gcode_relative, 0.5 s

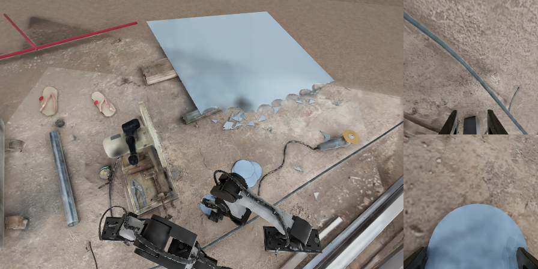R 176 -8 21, 30 57 -76, 94 -30 15, 93. L -80 79 163, 0 1 -100, -95 32 0, 32. Camera -111 44 1224, 52 1 -85, 5 -100 2

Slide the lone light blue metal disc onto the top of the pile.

T1 G91 G1 X25.8 Y-9.3 Z-0.5 A0.0 B0.2 C-0.2 S93.2
